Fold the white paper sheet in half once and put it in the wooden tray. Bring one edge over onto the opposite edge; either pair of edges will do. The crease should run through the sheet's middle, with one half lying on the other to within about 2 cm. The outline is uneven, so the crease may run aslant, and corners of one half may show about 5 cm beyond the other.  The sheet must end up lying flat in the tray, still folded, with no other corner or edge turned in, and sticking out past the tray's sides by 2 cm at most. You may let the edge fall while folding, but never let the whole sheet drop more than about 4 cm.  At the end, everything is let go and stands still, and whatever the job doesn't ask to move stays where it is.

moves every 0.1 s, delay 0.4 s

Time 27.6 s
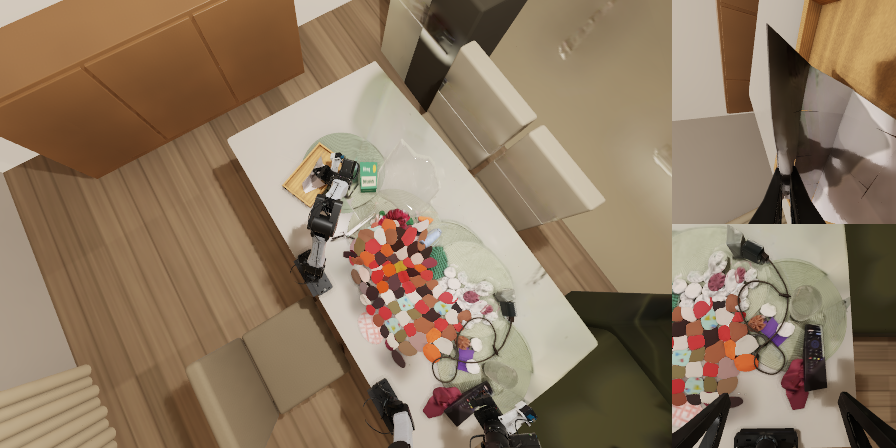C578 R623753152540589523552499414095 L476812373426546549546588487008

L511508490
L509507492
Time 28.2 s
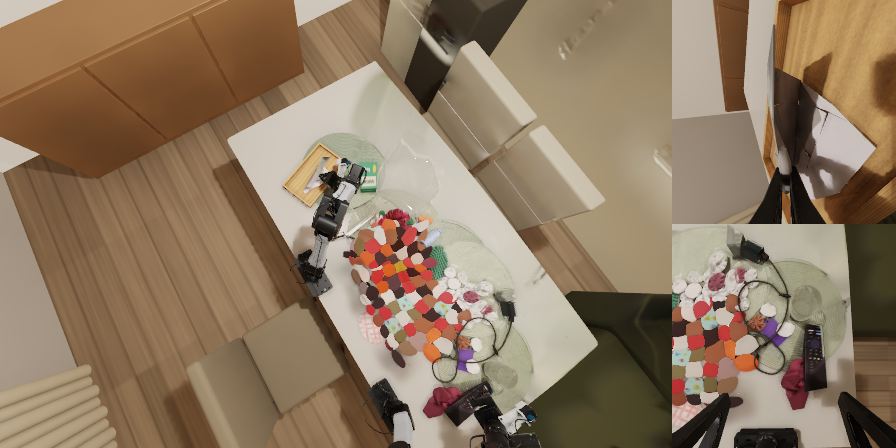C578 R623753152540589523552499414095 L481815369425546548546588487008

L507507493
L505506494
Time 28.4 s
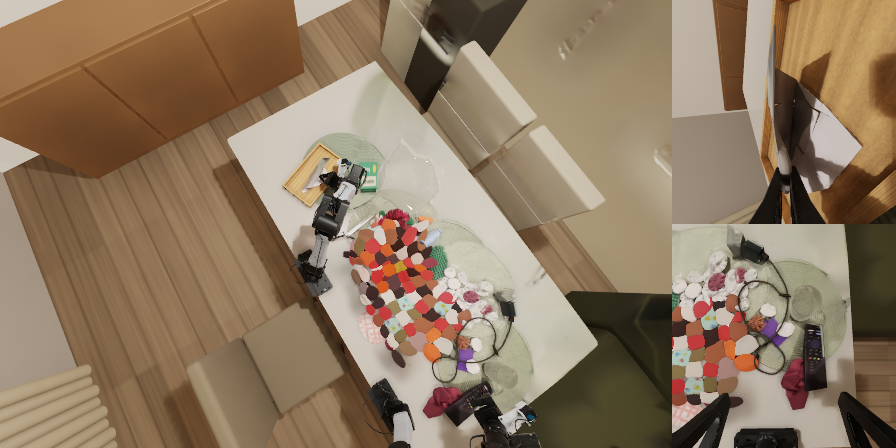C578 R623753152540589523552499414095 L481817368425546548546588487008

L504503495
L503501495
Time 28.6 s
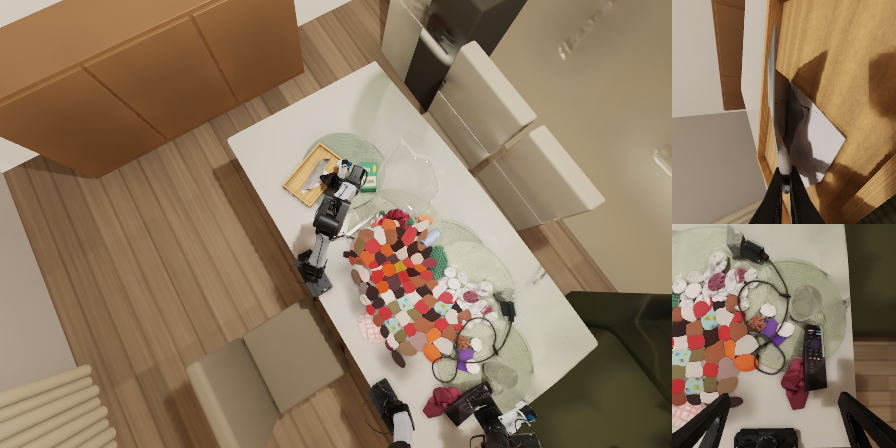C578 R623753152540589523552499414095 L482818368425546548546588487008

L503500495
L503500496
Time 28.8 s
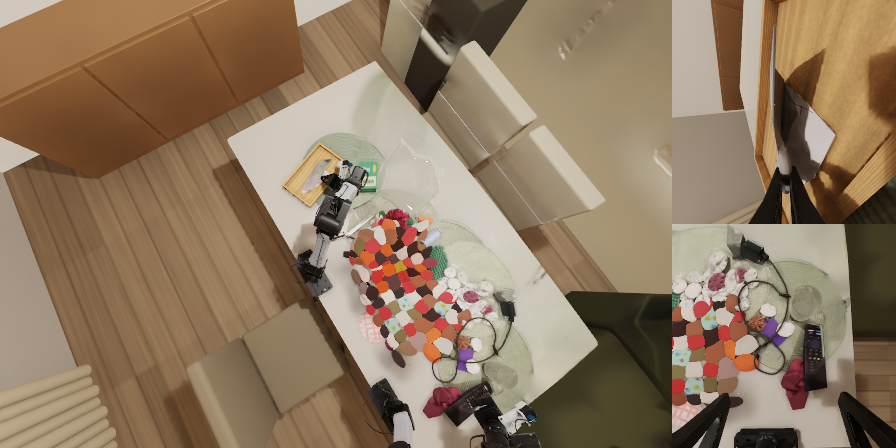C578 R623753152540589523552499414095 L483819368425546548546588487008

L503500496
L502500497
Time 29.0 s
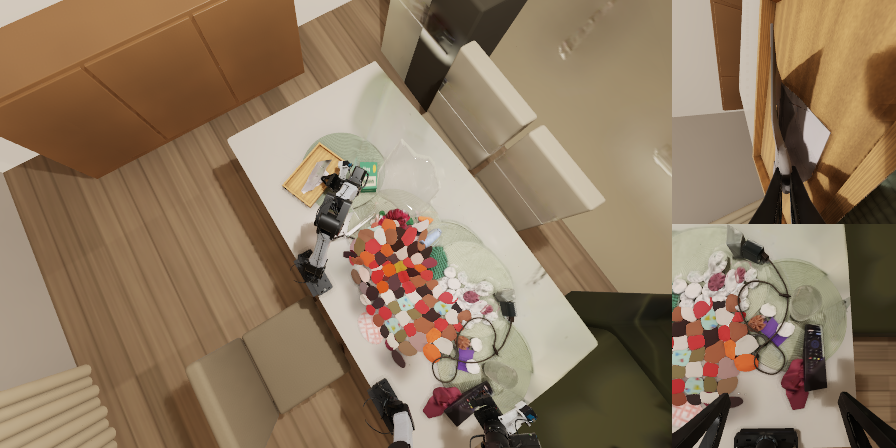C578 R623753152540589523552499414095 L483819368425546548547588488008

L501500498
hold
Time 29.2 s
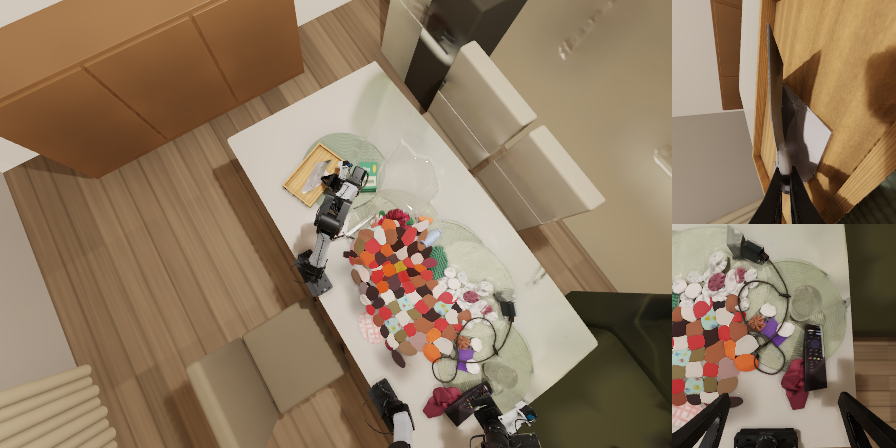C578 R623753152540589523552499414095 L483819367425546548546588487008

hold
hold
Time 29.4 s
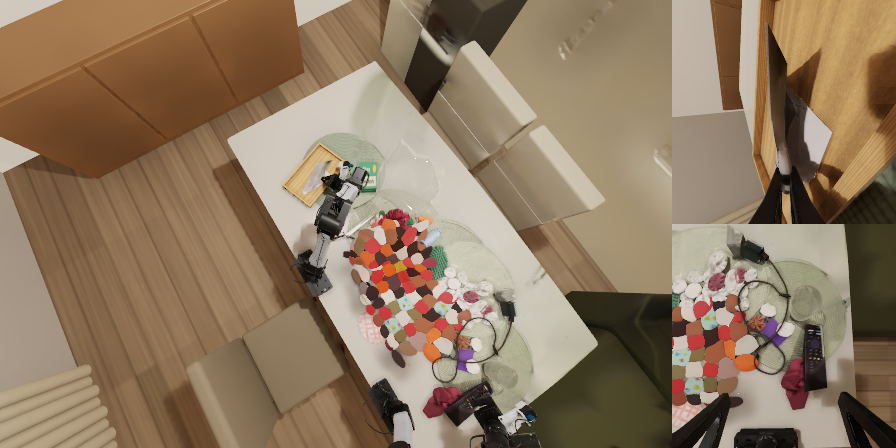C578 R623753152540589523552499414095 L483819367425546548546588487008

hold
hold
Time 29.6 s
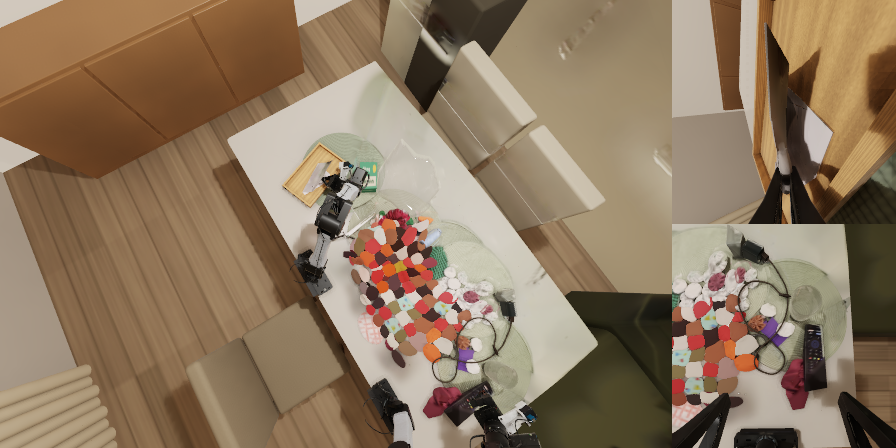C578 R623753152540589523552499414095 L483819367425546547546588487008

L503498498500500499514
L506496496500500500509
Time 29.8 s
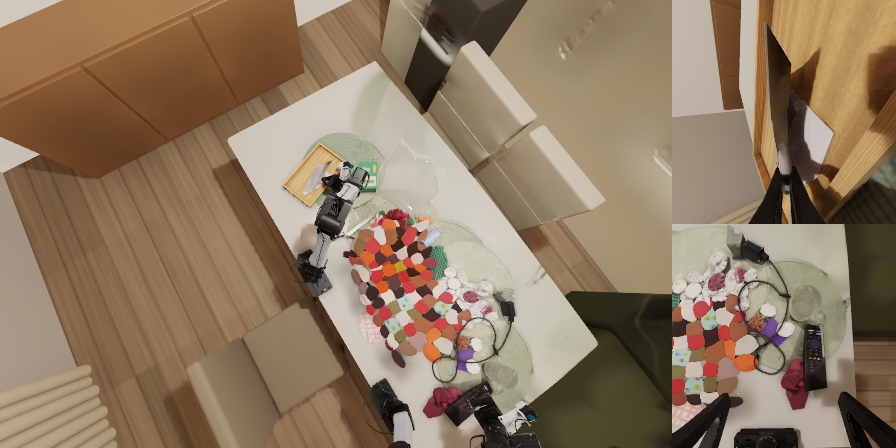C578 R623753152540589523552499414095 L483819367425546547546588487008

L513489491500500500507
L519483487
L516480488495501494500
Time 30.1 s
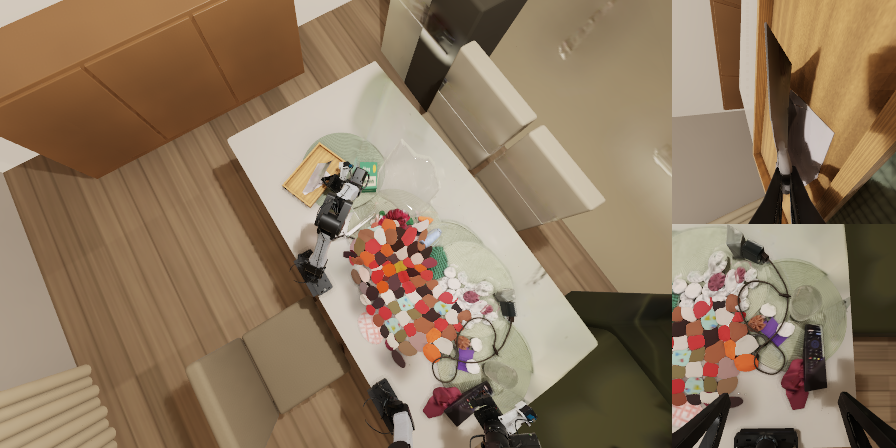C578 R623753152540589523552499414095 L483819367425546547546588487009

L509478489490501488500
L503475490486501483500
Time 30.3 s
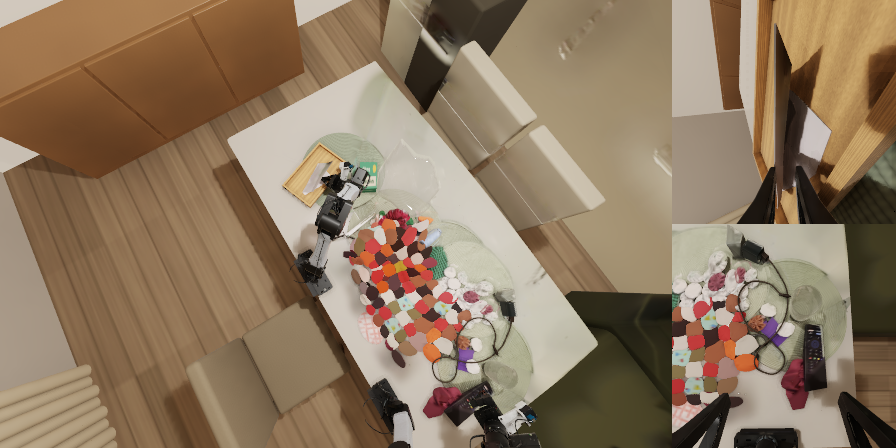C578 R623753152540589523552499414095 L486818366425546548546588486017

L503469492484501479500
L504469492482502477500
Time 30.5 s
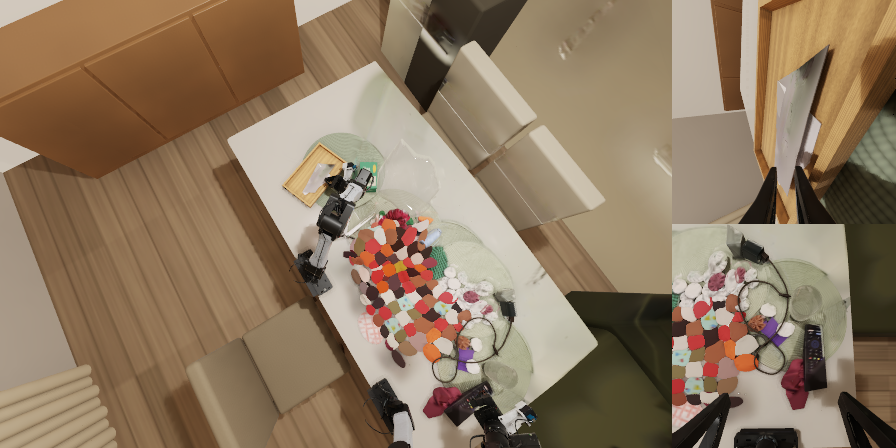C578 R623753152540589523552499414095 L490817364426548548546587484017

L506472489480503477500
L507475485478504477500
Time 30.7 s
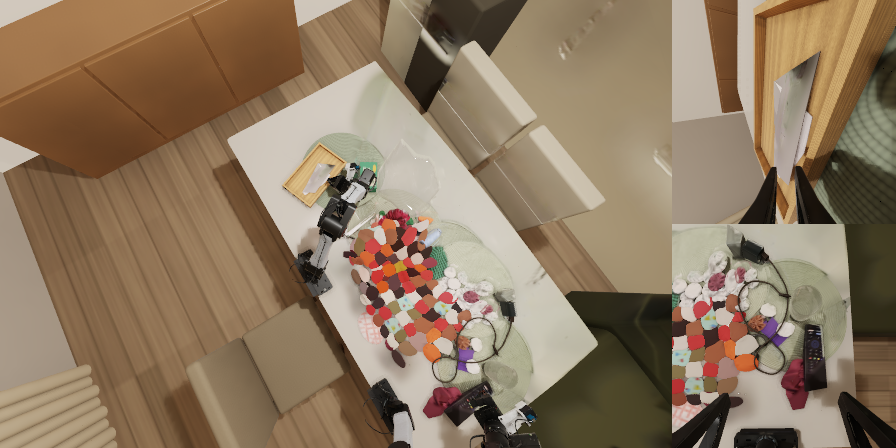C578 R623753152540589523552499414095 L491815363429553546550584480017

L508476483478505478500
L508474482478505477500
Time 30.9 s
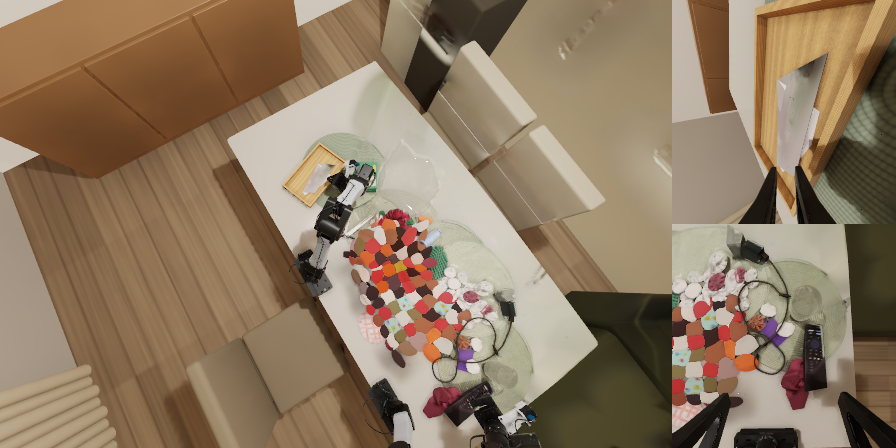C578 R623753152540589523552499414095 L491809364434562542558578476017

L509472482478505477500
L507478483484504482500
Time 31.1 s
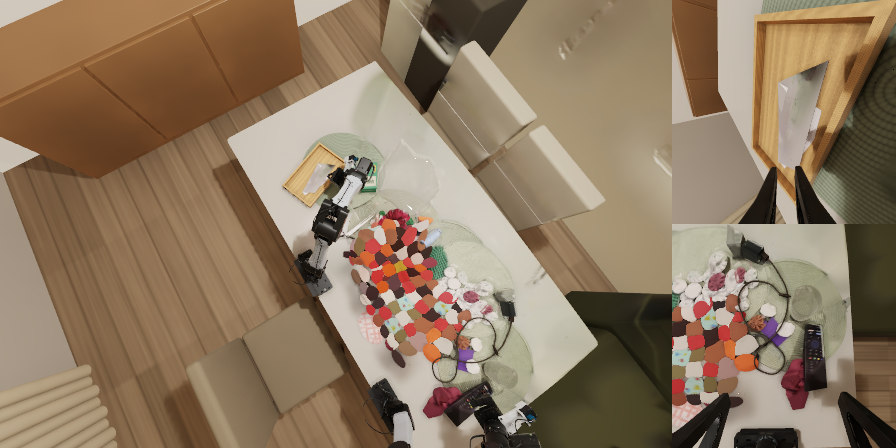C578 R623753152540589523552499414095 L492805364443574536567567468017

L505489484488504488500
L504500482490503493500
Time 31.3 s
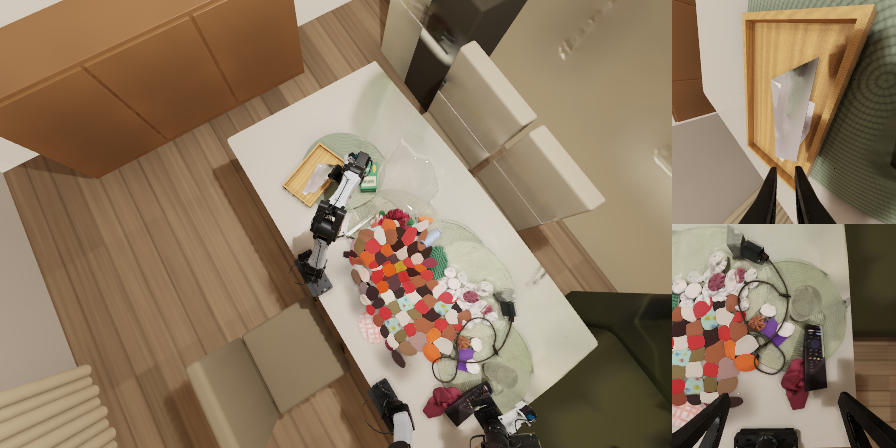C578 R623753152540589523552499414095 L493801364450582530572558462017

L503500487493503494500
L502498491496502495500
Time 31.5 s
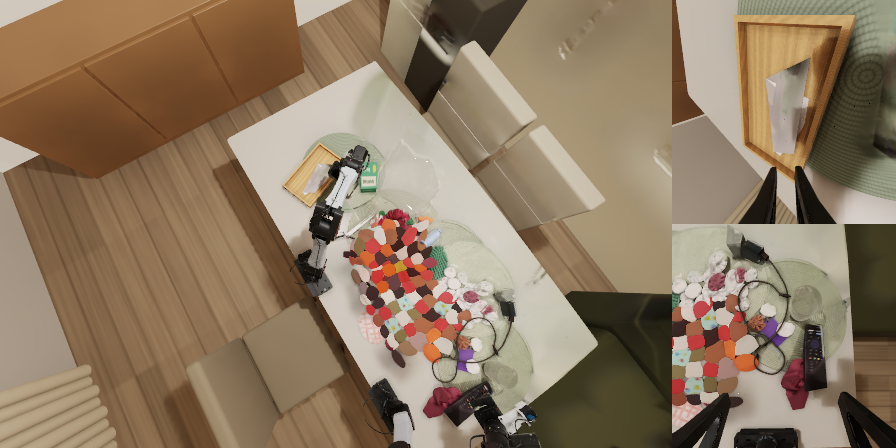C578 R623753152540589523552499414095 L494797364456586527576551460017

L502497494498502495500
L501496495499501496500
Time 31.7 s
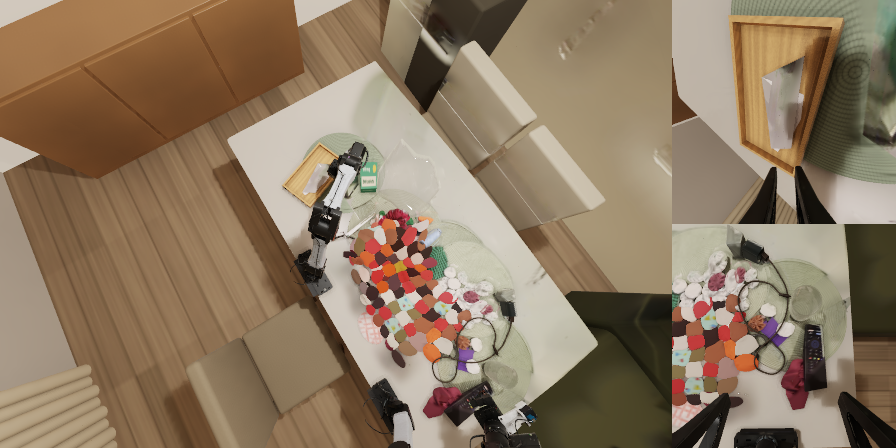C578 R623753152540589523552499414095 L494798362458588523576548456017

L499495497
L499495497
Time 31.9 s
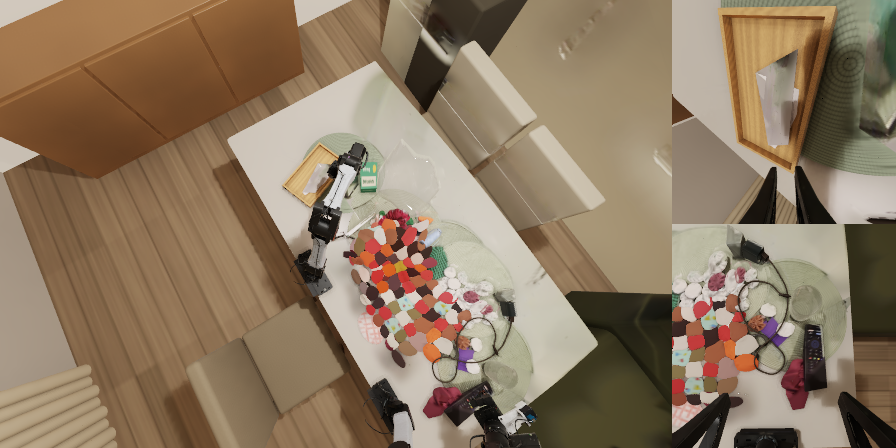C578 R623753152540589523552499414095 L495798361460589521577545454017

L499498498
hold
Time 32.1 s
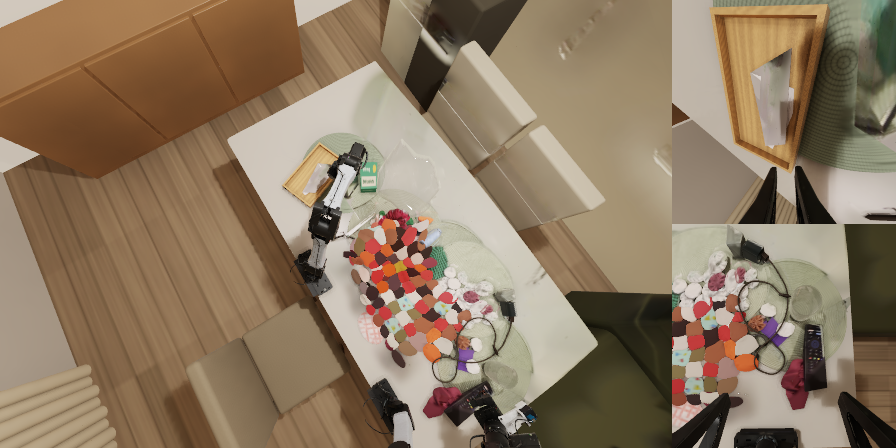C578 R623753152540589523552499414095 L495798361461590520577543453017

hold
hold
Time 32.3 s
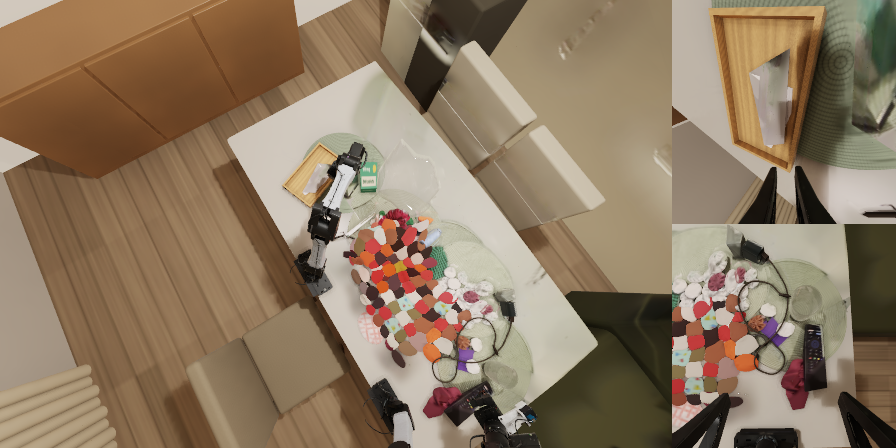C578 R623753152540589523552499414095 L495797360463591521578542454017

hold
hold
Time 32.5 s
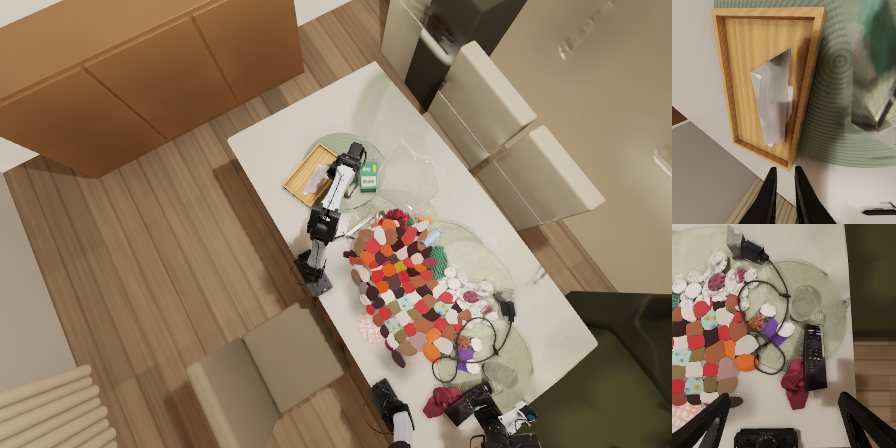C578 R623753152540589523552499414095 L495797360463591520578542454017

hold
hold
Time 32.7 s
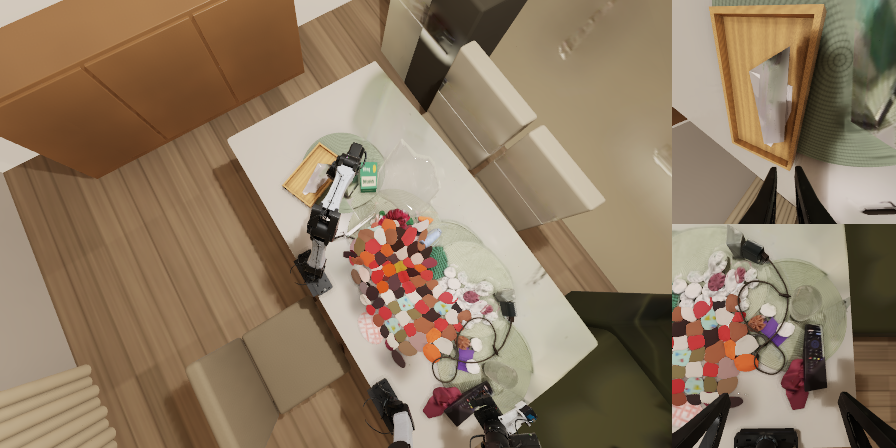C578 R623753152540589523552499414095 L495797360463591520578542453017

hold
hold
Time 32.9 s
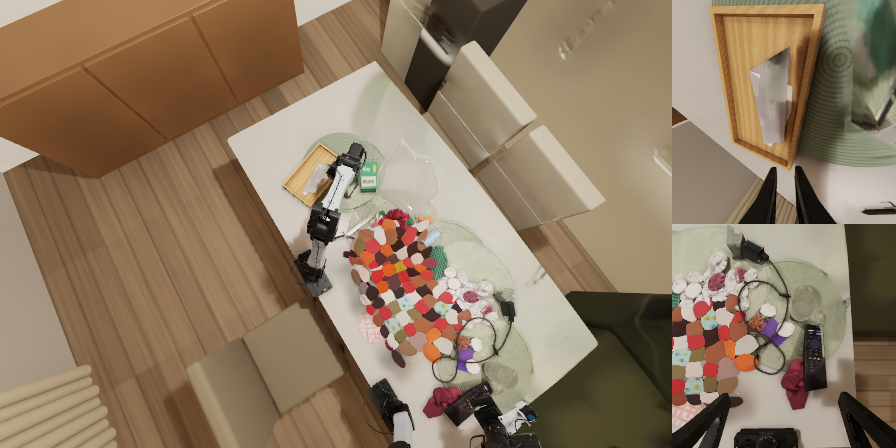C578 R623753152540589523552499414095 L495797360463591520578542453017

hold
hold
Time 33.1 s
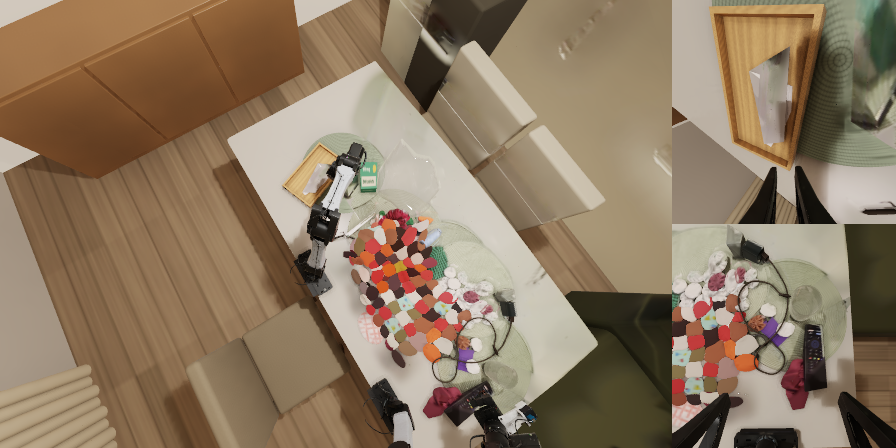C578 R623753152540589523552499414095 L495797360463591520578542453017

hold
hold
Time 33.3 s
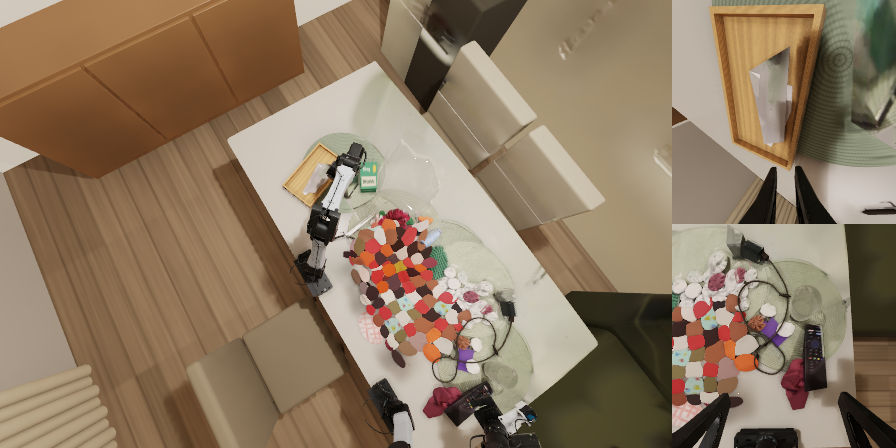C578 R623753152540589523552499414095 L495797360463591520578542453017

hold
hold
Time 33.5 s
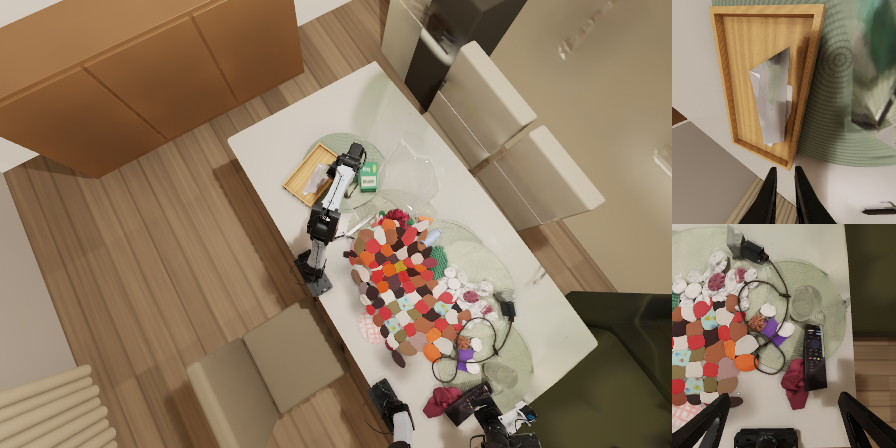C578 R623753152540589523552499414095 L495797360463591520578542453017

done
